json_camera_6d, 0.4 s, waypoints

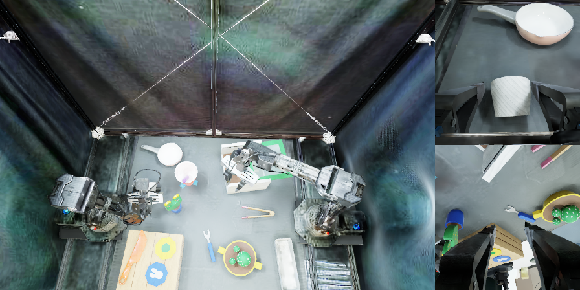R 59 165 1054, -19 69 70, 77 55 -34, 33. L -310 185 1229, 1 -48 88, 100 2 0, 65. Camera 1220, 2 -43 -90
{"right": {"position": [0.059, 0.165, 1.054], "rotation": [0.616, -0.474, 0.630, 0.766, 0.548, -0.336], "gripper": 0.033}, "left": {"position": [-0.310, 0.185, 1.229], "rotation": [0.014, -0.877, -0.481, 1.000, 0.015, 0.000], "gripper": 0.065}}

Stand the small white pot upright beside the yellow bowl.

{"right": {"position": [0.059, 0.165, 1.054], "rotation": [0.616, -0.474, 0.629, 0.766, 0.548, -0.337], "gripper": 0.034}, "left": {"position": [-0.310, 0.183, 1.228], "rotation": [0.014, -0.961, -0.275, 1.000, 0.015, 0.001], "gripper": 0.065}}
